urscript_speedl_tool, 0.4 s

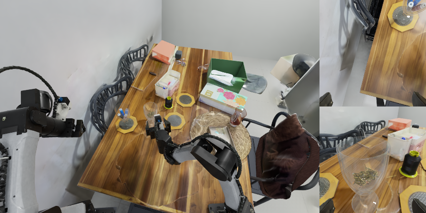R -22 706 483, -24 14 96, 97 -2 24, 93. L -355 522 317, -1 90 44, 100 0 3, 93. Camera 825, 0 76 64, 100 0 0

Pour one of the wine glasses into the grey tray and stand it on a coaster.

speedl(in_tool([-0.020, -0.018, 0.014, 0.03, -0.01, -0.02]), a=5) # right
rq_move(0) # right
speedl(in_tool([0.000, 0.000, 0.000, 0.00, 0.00, 0.00]), a=5) # left
rq_move(0) # left
